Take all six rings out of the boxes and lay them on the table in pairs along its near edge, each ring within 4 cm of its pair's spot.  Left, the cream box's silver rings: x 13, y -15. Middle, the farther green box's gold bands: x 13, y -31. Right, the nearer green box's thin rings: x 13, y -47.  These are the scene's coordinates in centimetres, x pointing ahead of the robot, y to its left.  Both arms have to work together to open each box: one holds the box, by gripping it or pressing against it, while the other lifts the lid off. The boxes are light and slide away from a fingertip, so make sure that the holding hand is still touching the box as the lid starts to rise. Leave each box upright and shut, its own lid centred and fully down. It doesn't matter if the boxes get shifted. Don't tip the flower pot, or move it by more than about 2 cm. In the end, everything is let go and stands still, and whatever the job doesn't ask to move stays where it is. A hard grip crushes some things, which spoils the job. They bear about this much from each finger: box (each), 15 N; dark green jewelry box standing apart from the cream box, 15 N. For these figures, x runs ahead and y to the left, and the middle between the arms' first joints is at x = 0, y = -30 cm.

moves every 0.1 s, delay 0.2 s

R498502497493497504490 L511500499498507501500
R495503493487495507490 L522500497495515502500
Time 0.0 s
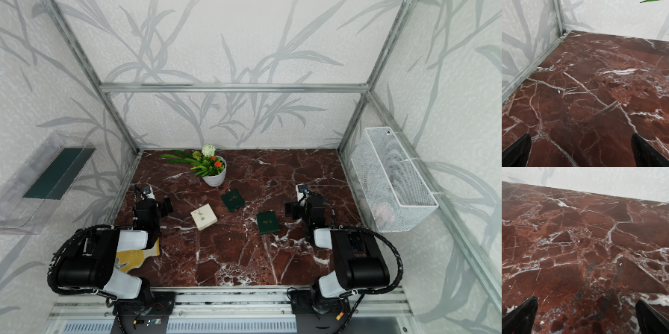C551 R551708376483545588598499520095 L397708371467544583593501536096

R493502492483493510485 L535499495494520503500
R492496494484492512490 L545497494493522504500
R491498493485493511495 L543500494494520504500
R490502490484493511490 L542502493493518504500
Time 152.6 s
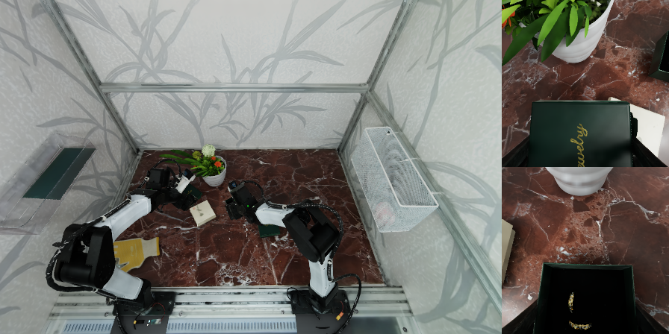C551 R485718373465573558586500552079 L436701374534578552581504442085

R500501504
R500503502
R501506501
R501509501
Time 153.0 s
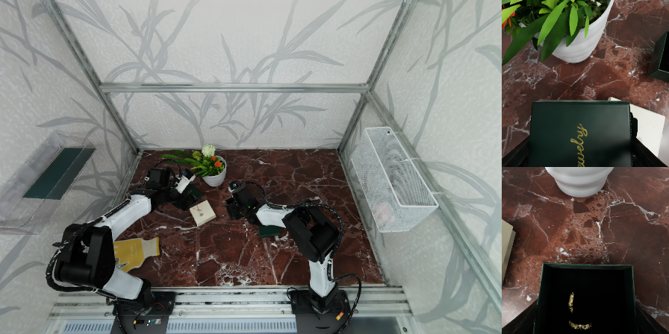C551 R485718373463572559585501552079 L436701374534578552581504442085

R502511501
R502509501
R501506501
R501503501
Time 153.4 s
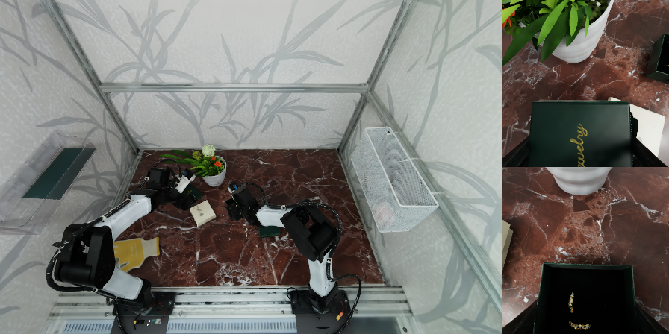C551 R485720373463572559585501552079 L436701374534578552581504442085

R501502501
R502503501500500499517
R502503501500500499517
R502503500500500499510
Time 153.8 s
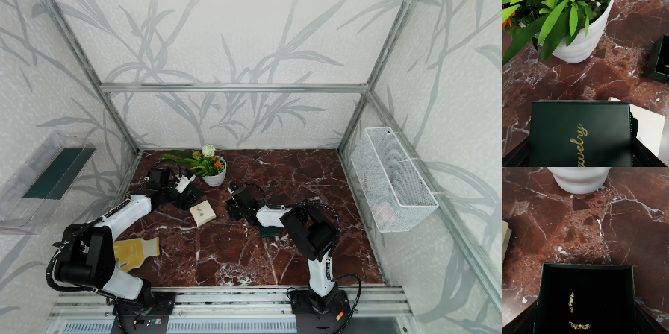C551 R484721373463571560585501552082 L436701374534578552581504442085

R502503500
R502502500
R501502500
hold
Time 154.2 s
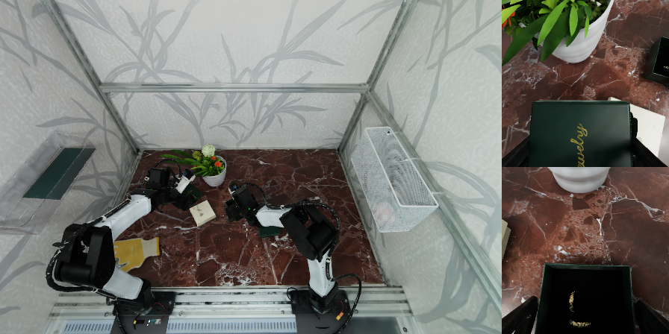C551 R485721373463571560585501552094 L436701374534578552581504442085

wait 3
R500490500
R500481500
R501472500
R500461502
R496456503498500499500
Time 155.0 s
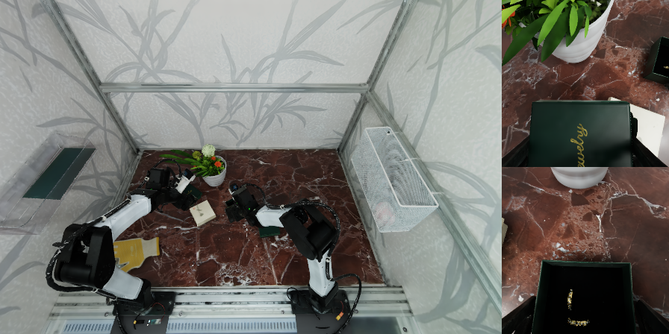C551 R485722373464573558585500552094 L436701374534578552581504442085

R493459503494500497500
R495472499487499493500
R499486493481499489500
R502499488476499486495
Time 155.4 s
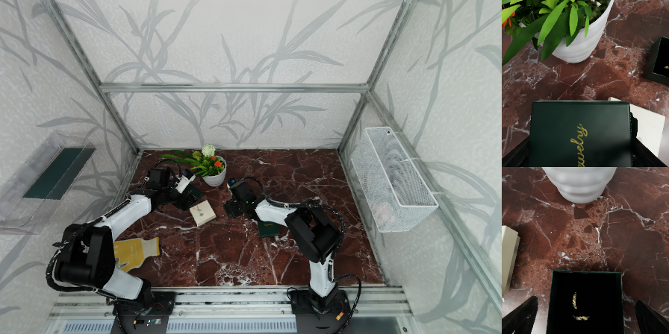C551 R483713375465575557585500552094 L436701374534578552581504442085

R506511484473499483495
R509515479471499482494
R510512478471500482494
R510507478471500483494
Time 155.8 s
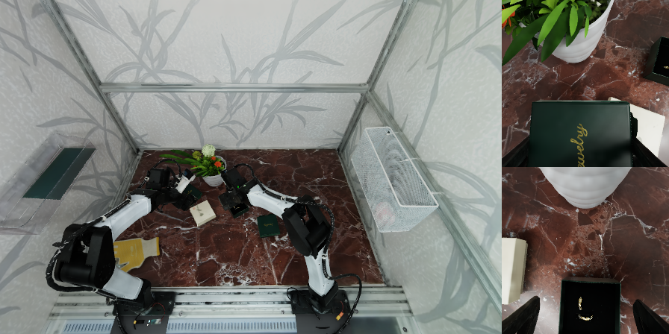C551 R480709377473585544584499554090 L436701374534578552581504442085

R511504478471500483494
R513503477477501486494
R516503476483501490494
R516502475487501493494
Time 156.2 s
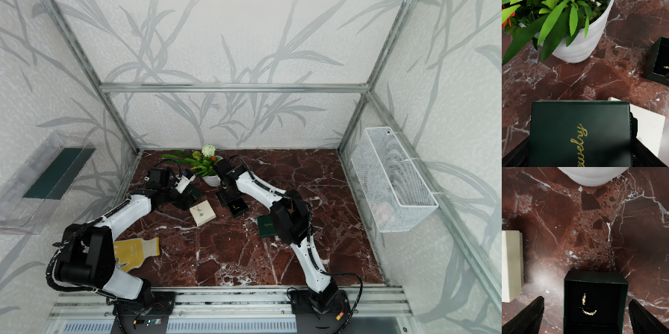C551 R479712377485596525583498555081 L436701374534578552581504442085

R511498482491501496494
R507497487494501498494
R505496491496501498494
R503496494497501499494
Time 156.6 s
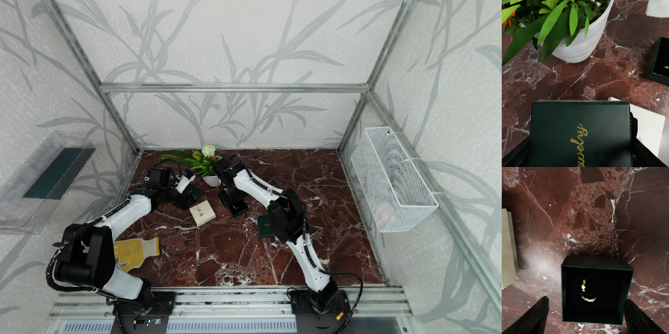C551 R482713372492598516583498556072 L436701374534578552581504442085

R502495496498501500494
R500496499499501501494
R500498500500501500494
R499498501501501500494
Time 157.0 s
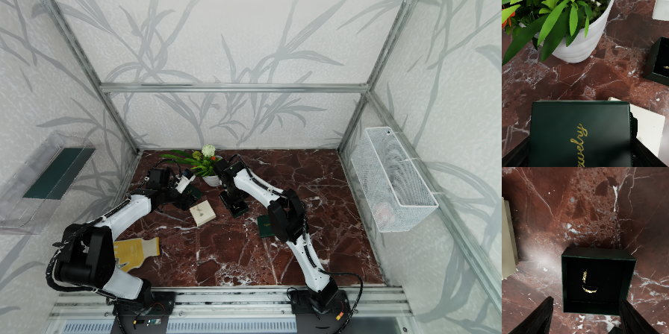C551 R483713370493599513583499555063 L436701374534578552581504442085

R499498501501500500494
R499499501501500500494
R499499501501500500494
R499499501501500500494
